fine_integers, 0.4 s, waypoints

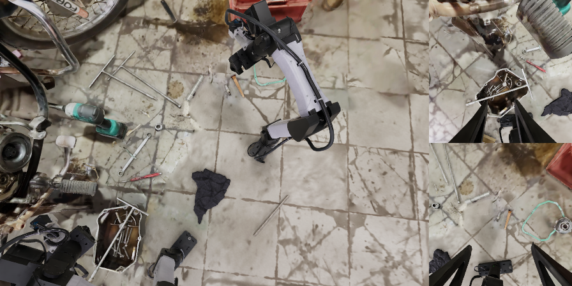R 260 -400 263, 40 -4 -92, -17 -98 -3, 92. L 265 363 281, 39 -3 -92, -13 -99 -3, 40. Camera 45 11 964, 14 -16 -98, -77 -64 0
26029,-39961,26342,30555,-2716,6374,9180,26490,36342,28100,-30709,2100,-6265,4045

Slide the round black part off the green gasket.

23225,-50925,20401,28800,-9256,5455,9180,23245,36723,24029,-29469,10095,-4294,3972
